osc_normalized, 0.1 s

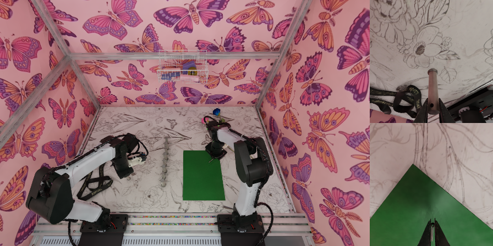R 316 -218 32, -2 1 -100, -74 -67 1, 5. L 194 235 90, -8 12 -99, -81 -59 0, 13. Camera -126 -62 882, 63 1 -78, 0 -100 -1

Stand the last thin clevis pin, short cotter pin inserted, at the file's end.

[0.006, 0.043, 0.053, 0.058, -0.020, 0.062, 1.00, 0.021, -0.059, 0.079, -0.049, -0.038, 0.056, 1.00]
